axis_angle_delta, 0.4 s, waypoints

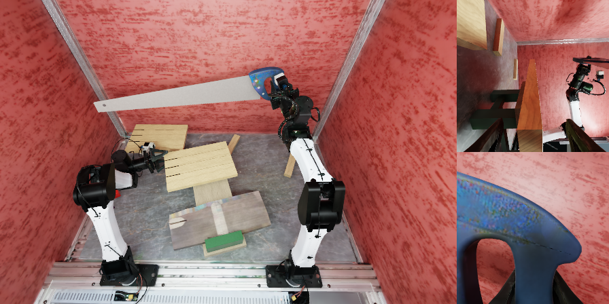R 567 -240 469, 91 29 31, 16 -91 39, 28. L 454 227 148, 36 -93 1, -3 0 100, 63. Camera -124 -61 885, 64 0 -77, 1 -100 0

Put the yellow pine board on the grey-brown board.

right position: 0.0 0.0 0.0; gripper: 0.0
left position: 0.2 -0.5 -0.1; rotation: -0.36 0.89 0.28 1.6; gripper: 2.1
